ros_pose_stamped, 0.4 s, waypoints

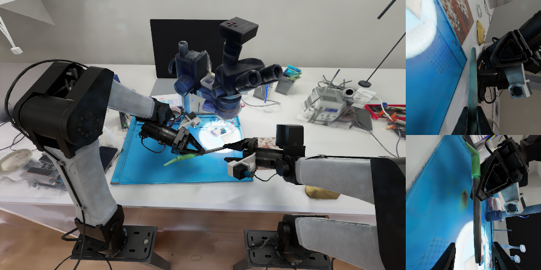R 243 -80 95, 37 86 -34, 52 11 84, 45. L 246 8 93, -25 -91 -33, -32 -24 91, 12. Camera -79 -11 546, 66 2 -75, 3 -100 0
right_pose: {position: {x: 0.2430, y: -0.0799, z: 0.0953}, orientation: {x: -0.340, y: -0.746, z: -0.573, w: 0.013}}
right_gripper: {position: 0.0445}
left_pose: {position: {x: 0.2464, y: 0.0077, z: 0.0933}, orientation: {x: 0.789, y: -0.211, z: -0.007, w: 0.577}}
left_gripper: {position: 0.0119}

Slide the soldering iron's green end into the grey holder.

right_pose: {position: {x: 0.2616, y: -0.0505, z: 0.0849}, orientation: {x: -0.348, y: -0.742, z: -0.572, w: 0.004}}
right_gripper: {position: 0.0442}
left_pose: {position: {x: 0.2463, y: 0.0077, z: 0.0933}, orientation: {x: 0.789, y: -0.211, z: -0.007, w: 0.577}}
left_gripper: {position: 0.0000}
